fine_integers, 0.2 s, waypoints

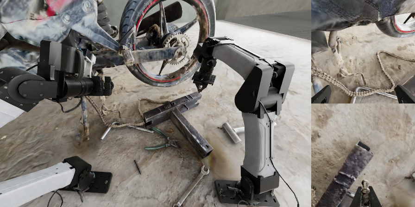R 430 -201 159, 14 -5 -99, -43 -90 -2, 11. L 275 257 293, 83 1 -56, 0 -100 -2, 95. Camera -86 1 554, 71 7 -70, 6 -100 -3
43025,-20107,15898,30376,-6909,2310,1142,27476,25670,29265,-27614,91,-14588,9457

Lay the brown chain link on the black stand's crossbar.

44307,-20291,15909,31073,-4072,1886,610,27477,25674,29268,-27612,89,-14589,9460
